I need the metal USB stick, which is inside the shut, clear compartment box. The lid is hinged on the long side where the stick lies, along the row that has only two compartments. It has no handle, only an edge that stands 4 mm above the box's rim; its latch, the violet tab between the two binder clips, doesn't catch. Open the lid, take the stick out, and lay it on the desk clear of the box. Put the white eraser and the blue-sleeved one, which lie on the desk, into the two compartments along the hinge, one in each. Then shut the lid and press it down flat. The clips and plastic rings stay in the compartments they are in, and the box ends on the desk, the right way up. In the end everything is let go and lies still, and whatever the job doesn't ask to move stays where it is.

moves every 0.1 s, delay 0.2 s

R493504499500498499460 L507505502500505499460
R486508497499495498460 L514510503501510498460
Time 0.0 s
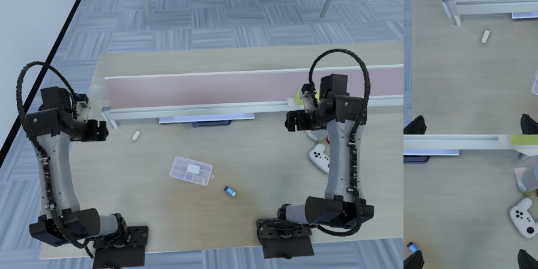C557 R581656363497588547600500507093 L404656355496588547600502505093

R468518493499489497460 L530522507502522495460
R456524489499486495469 L543527511504532493460
R445528487499483493479 L553527514507539491460
R442530488500482492494 L557526517509542489476
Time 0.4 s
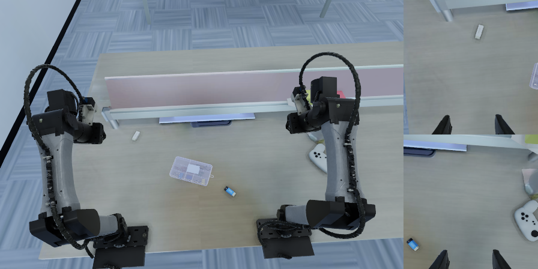C557 R574660362495590544599498516037 L408662355503590544600499495034

R441532491501482492500 L559525518510543488494
R442534491501483492500 L560526518511544488500
R443532493501484492500 L560529518510545487500
R442532494501484493500 L560531518509545487500
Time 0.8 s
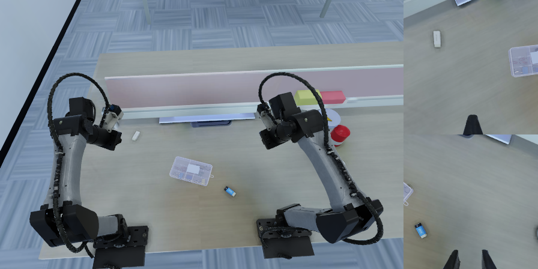C557 R552672355490592538590492543024 L423674359528588539590490457000

R441535495501484492500 L559530517509544486500
R440538494500483492500 L560529515509544486500
R439537494500482492500 L559529512509544485500
R438537494500482493500 L559529510508544485500
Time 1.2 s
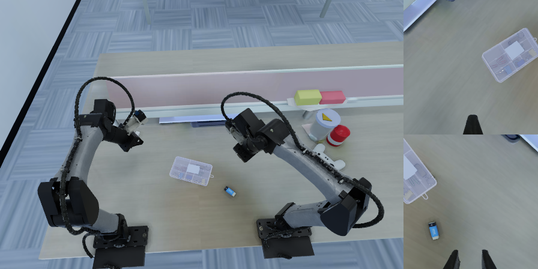C557 R531683350489593534575485564024 L440686364551583524562483423000

R437537493500481493500 L558527511508544484500
R436535493500480493500 L558523512509544484500
R434532494501479494500 L558522510508544483500
R432529495501478495500 L556523505506543483500
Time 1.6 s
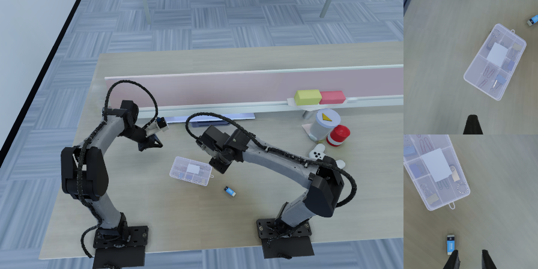C557 R511697345491595528557482580024 L457700369565576500522481404000

R439529494501478495500 L554522497503539485500
R446531494501479494500 L551520490501535486500
R466530496501486496500 L549515481498523489500
R481529498501492497500 L548510478497513492500
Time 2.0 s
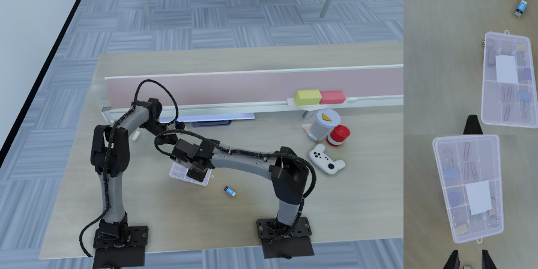C557 R490709342491596525536480591024 L474712376567570477478489403000

R494518501501496499500 L542506477495505494500
R499511501 L537506483495501495500
R502508499500498497500 L523504489494499496500
R504507498499499497500 L512501494494498496500
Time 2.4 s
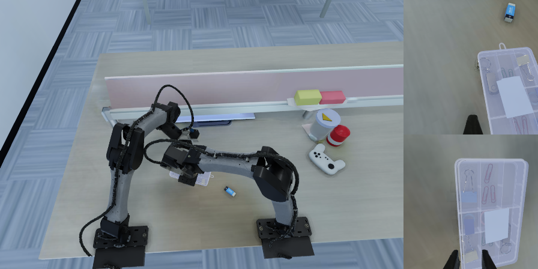C557 R483716341489596525529479593024 L489716371565568467461493408000

R505507498499499496500 L505500495494498497500
R505507498499499496500 L503500494493498497500
R505507498499499496500 L502500493493498497500
R505507498499499496500 L502500492493498497500
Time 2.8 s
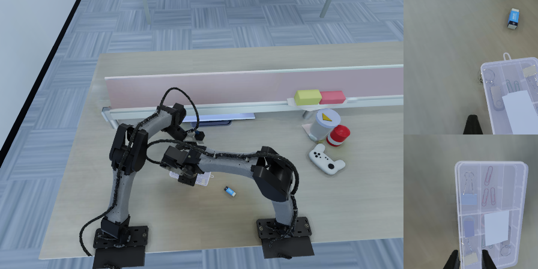C557 R482716341488596525528479594024 L493717370566568467460495408000

R505507498499499496500 L502500492493499497500
R504506498499499497500 L502499493493499497500
R504503498 L502498493494499497500
R503501499 L502498493494499497500
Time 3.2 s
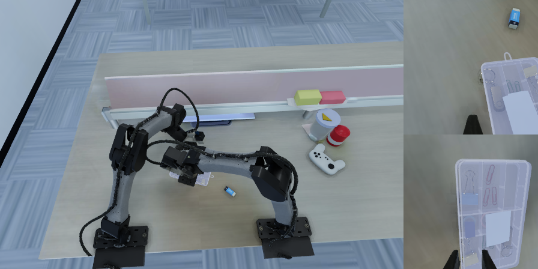C557 R483717341489596525528479594024 L493718370566568467461494408000

R503501499 L502498493494499497500
R503501499 L502498493493499497500
R503501499 L502498493493499498500
R503501499 L501499493494499498500
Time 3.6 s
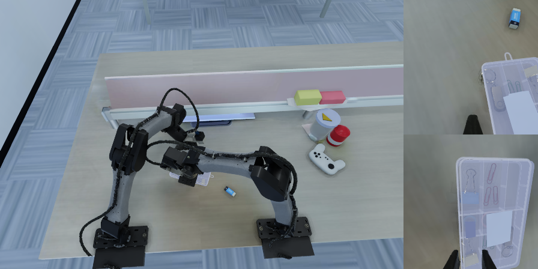C557 R483718341490596525527479594024 L493718370566567467461494408000

R502501499 L501499493494499499500
R502500499 L500500493494499499500
L500500494494499499500
L500500494495499499500
L500500494495499499500
L500500494495499499500
L501499494495500499500
L501499494495500498500
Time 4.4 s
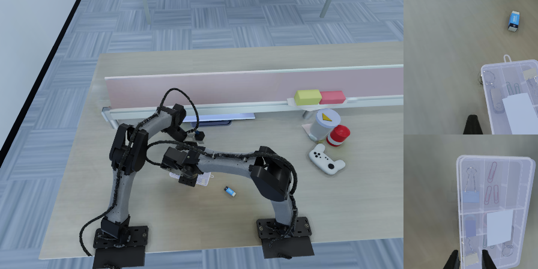C557 R483718341490596524527479594024 L494717370567567467461493408000

L500499495495500499500
L500499495496500499500
L500500495496500499500
L500500495496500499500
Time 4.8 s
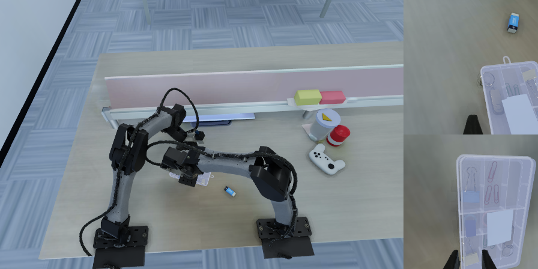C557 R483718341491597524527479594024 L494717370567566467461493408000

L500500496496500499500
R501507499 L502510492495502504500
R502514498 L505519489493504509500
R501522499 L504527490494504509500
R496525501 L502530491496503507500
R493524503502499503500 L498526491497501505500
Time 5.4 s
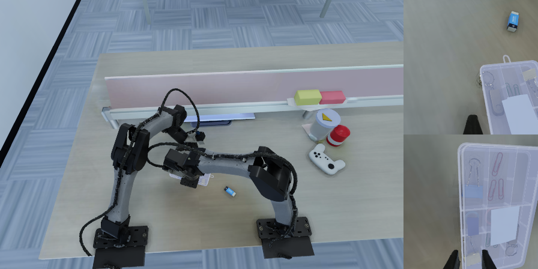C557 R486721340493597524526479594024 L494720369566566464461490409000

R493525503 L496524493498500503500
R493519503 L497519493
R492515504 L497514493
R496515507 L497509492
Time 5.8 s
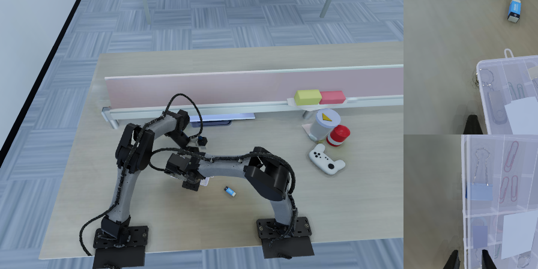C557 R486727340492597525526478594024 L495726367563567461460486410000

R499515510 L497505491
R502514515 L497501490
R505513520 L497497489
R507510521497501499500 L496497487
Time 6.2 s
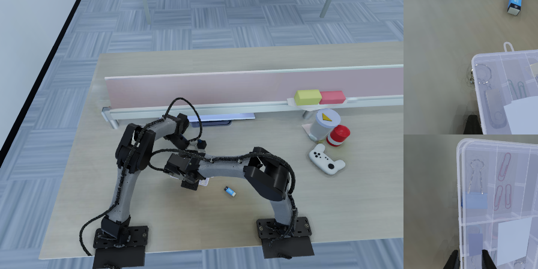C557 R485727342490596527525476594024 L494730365563567461460485410000

R508506525 L495496485498501503500
R508501524500503498500 L495496485497501504500
R507495524502503498500 L495496485495501504500
R506490522503504498500 L495497484494501505500
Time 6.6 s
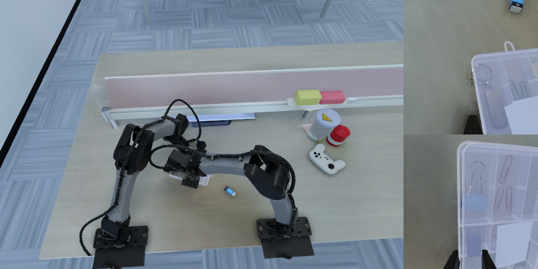C557 R485727342488597522523481595024 L494730365564568464460490409000

R505485520504503498500 L495496484494501505500
R502481520504503499500 L495496484494501505500
R502480520505503500500 L495496483494501505500
R502478520505503500500 L495496483494501505500
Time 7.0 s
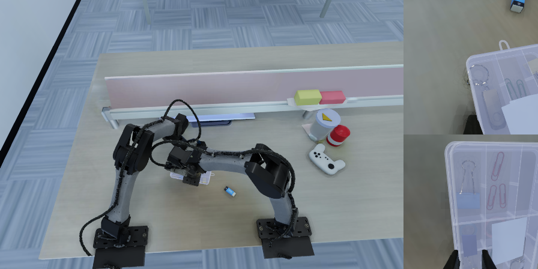C557 R486725343490597520523483596024 L494730366565568465460491409000

R502476519505503501500 L495496483494501505500
R502474519505503501500 L495496485494501504500
R502473518505503501500 L496496485494501504500
R501472516506503502500 L496496488495501504500
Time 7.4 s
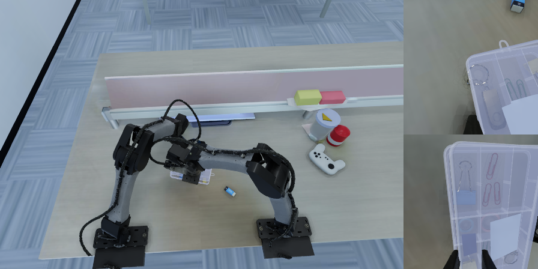C557 R486722344492598519523483596024 L494730366564568465460491409000

R500472513506503502500 L497496490495501504500
R497474503511503501500 L498496491495501504500
R493475495516503500500 L498496493495501504500
R491480486524502499536 L499496493495501503500
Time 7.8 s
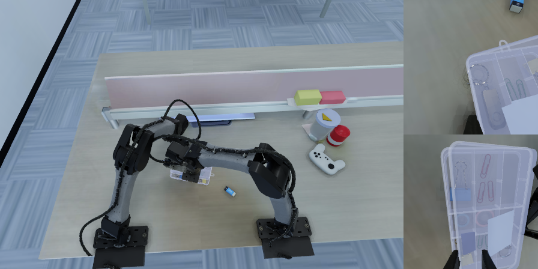C557 R486719344492598519523483596024 L494730365564568464460490409000

R490486478528501500536 L499497496497501502500
R492492479532500501509
R491492488535501504491
R490493496536501506505 L501499501
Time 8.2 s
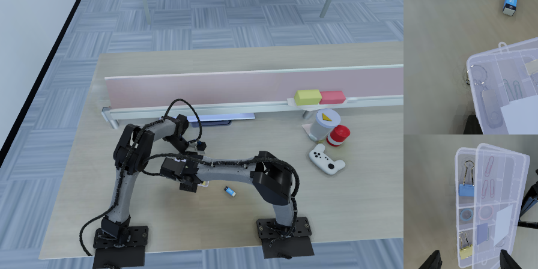C557 R485717336496592539517462591057 L493729363562568461460485410000

R488494500536501507510 L501499502
R488495505531502507506 L501499502
R490500509526502506500
R496500518517503505500 L501501502
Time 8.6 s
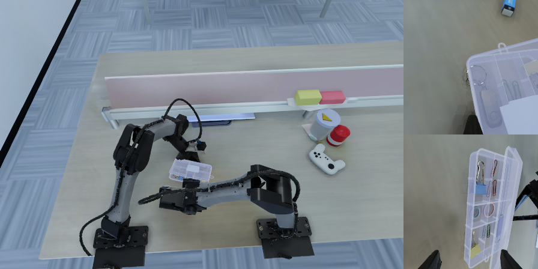C557 R485720330494578562511439578060 L493729363562568461460484410000

R500498524511503505500 L501501502
R501494528507503505500 L501501502
R501493531505502504500 L501501502
R500491523504501504500 L501501502
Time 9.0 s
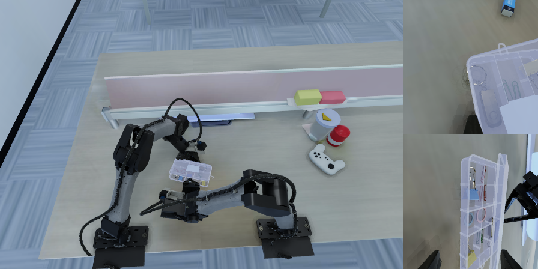C557 R484722333492565575512425566060 L493729363562568461460484410000

R497490514503500504500 L501501502
R494488507503500505500 L501501502
R494487505502501505500 L500502500
R495488504502501505500 L500503499
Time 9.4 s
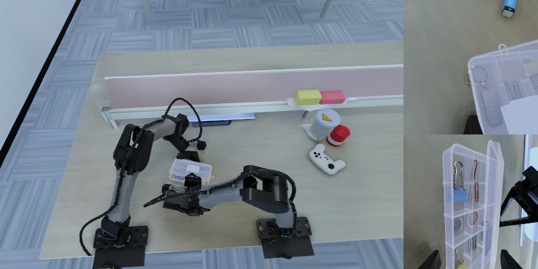C557 R485723338493564577512424564060 L494728363562568461460485410000

R495488504502501504500 L500503499
R495488504502501504500 L500503499
R495488504502501504500 L500503499
R495488504502501505500 L499503499
R495488504502501505500 L499503500
R495488504502501504500 L499503500
R496489504502501504500 L499503500
R496489504502501504500 L500502500
R496489504502501504500
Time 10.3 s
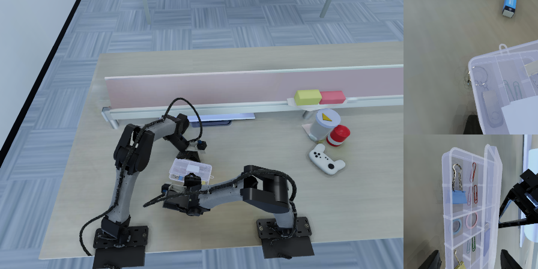C557 R485723339492564577512424564060 L494728363562568461460485410000

R496489504502501504500
R496489504502501504500
R496489504502501504500
R496490504502501504500
R497494503501501503500
R498497503
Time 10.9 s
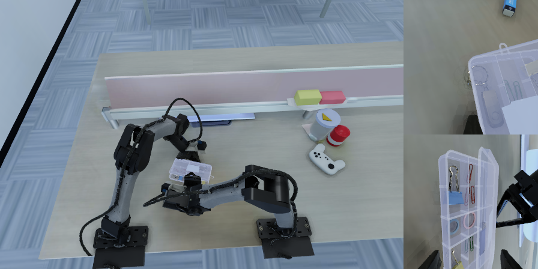C557 R485721339491563577514424564060 L494729363562568461460484410000

R498498502
R498498502
R498498502
R498498502
R498498502
R502496511501498501500
R506494520501496501500
R509495526500497501500
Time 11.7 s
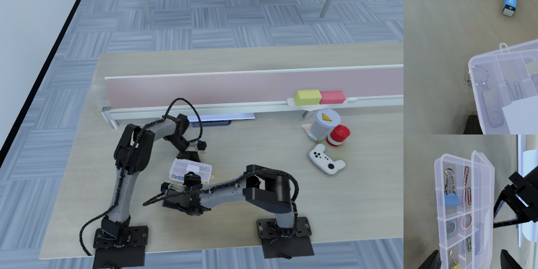C557 R484720339491562578515424563060 L494729363562568461460484410000

R508500526499497500500
R501499517498496500500
R500496509498496499500
R499491505496496500500 L491492507
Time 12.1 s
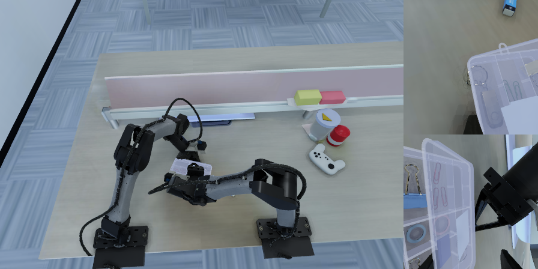C557 R487717348490561579516423561060 L494729363562568461460484410000

R499488505494497501500 L482484514
R500486508491498502500 L463472520500497500500
R500485509489498502500 L443465523499493501500
R500485509487497503490 L427465516497486502500
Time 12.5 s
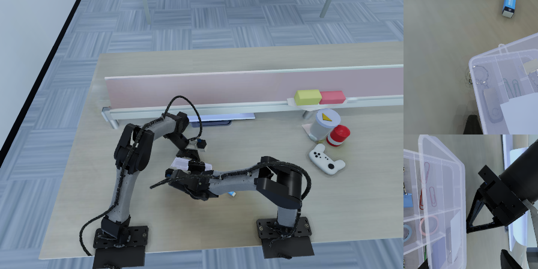C557 R488714352489562578515424563060 L492726366562568461459486410000

R501486509486497503490 L423460510498482501500
R501490509484497503489 L425460503500475500540
R501493509484496503494 L429463499501470500540
R503498515483496503500 L449474500501465503540
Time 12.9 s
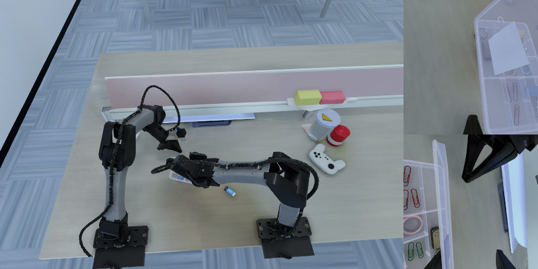C557 R489707357488569572519431570050 L470719373567568470475483405007

R504502520483496503500 L470483507502461505531
R504508526484496503500 L484488513503458507523
R503517527485495502500 L487489518503456509508
R502528525485494501500 L484488524503453509500
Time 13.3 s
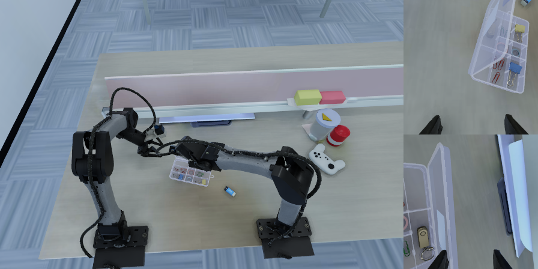C557 R491703365485576563522441577046 L452713370570571493510481402066

R501535523486494500500 L483488526504452509500
R499533518488494500500 L482489526504451509500
R496527514490494501500 L481489526504450509500
R492521507493494502500 L478488527504449509500
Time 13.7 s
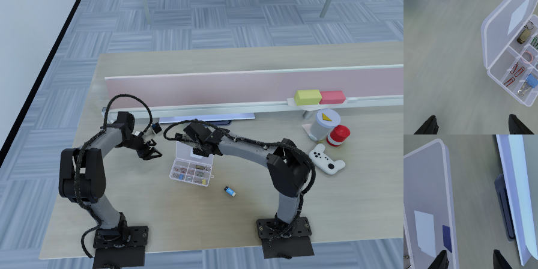C557 R495707376485582555524449583046 L448712371559578519551482416070

R491517504494495502500 L476488526505449509500
R489503497495496502500 L474488525506448509500
R489490493496496501500 L473488524506448510500
R488483485495503503505 L470488524507447508500
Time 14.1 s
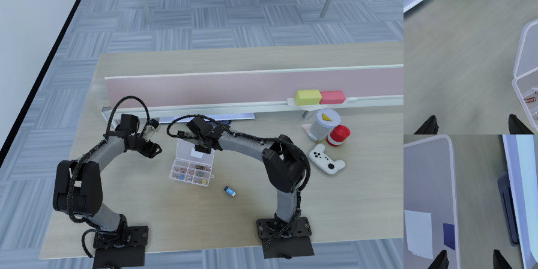C557 R496709379484584552522452585046 L444712374536585538583489445070

R489480476494509504505 L468487524508446507500
R489487467493520508500 L466486527510446505500
R489493463493529512500 L466487529511446504500
R493501464493537514500 L465491527511446503500
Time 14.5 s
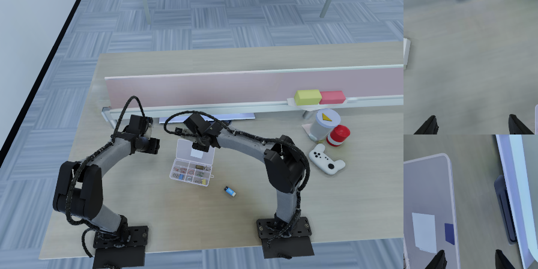C557 R494704377484585551527454585050 L439712377507588547599499487070

R497506468492542515500 L465493523510447503500
R500508475493545515500 L465494521510447503500
R501511481493546515500 L465493519510447504500
R503517485493546514500 L466495517509447505500
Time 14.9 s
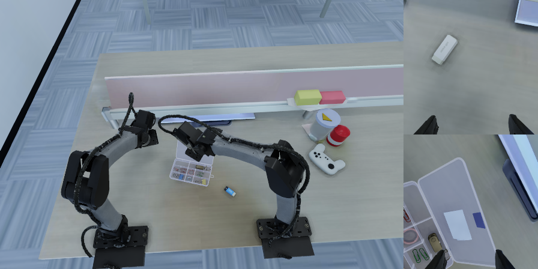C557 R491702367490586550557463574050 L432712384480586547594503533070

R504525485492546513500 L467496514509448505500
R505530484491545512500 L468497511508448505500
R505529484491545512500 L469498507507449506500
R504527486492545513500 L470504510506461506500
